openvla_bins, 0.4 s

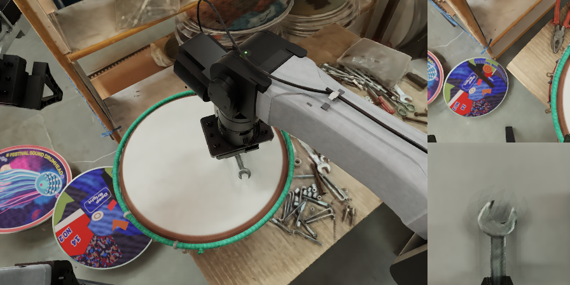R 37 5 548, 2 31 95, 96 -28 7, 10. L -299 -82 491, 14 7 99, 98 12 -15, 92. Camera 655, -8 -54 -84

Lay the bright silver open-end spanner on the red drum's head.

104 136 142 126 120 114 0 128 128 128 128 128 128 255
